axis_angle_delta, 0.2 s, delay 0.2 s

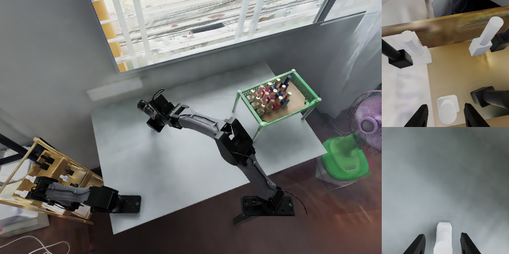R 358 185 74, 31 56 -77, 88 -47 1, 43. L 106 730 -364, 33 59 -74, 87 -50 -1, 43. Camera -146 -3 962, 47 1 -88, 1 -100 -1

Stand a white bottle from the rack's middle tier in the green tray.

right position: 0.2 0.2 0.4; rotation: 0.82 -0.55 -0.14 0.6; gripper: 4.4
left position: 0.0 0.1 0.0; gripper: 4.4
